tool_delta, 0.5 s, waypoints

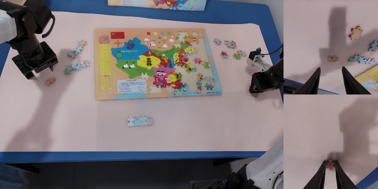R 506 686 356, 0 100 1, 96 0 27, 25. L -234 647 353, 1 100 -1, 75 0 66, 53. Camera 700, 11 90 41, 99 -12 0

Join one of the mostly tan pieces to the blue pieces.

R501501471500499500495 L500500500500500500499
